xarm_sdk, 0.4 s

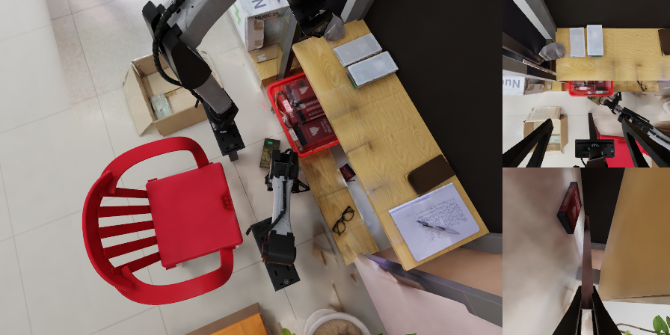R 274 -81 104, 85 -48 -21, 21 -7 98, 12. L 279 277 766, 47 -1 -88, 0 -100 1, 93. Camera -26 -98 1232, 8 19 -98, 93 -37 0
right.set_servo_cartesian([273.7, -80.8, 104.4, 102.3, 2.4, 61.0])
right.set_gripper_position(113)
left.set_servo_cartesian([279.3, 277.0, 765.7, 179.2, -28.3, 0.6])
left.set_gripper_position(850)

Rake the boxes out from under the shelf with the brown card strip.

right.set_servo_cartesian([282.2, -83.7, 97.0, 100.4, 9.6, 61.7])
right.set_gripper_position(0)
left.set_servo_cartesian([279.2, 276.9, 765.9, 179.2, -28.3, 0.6])
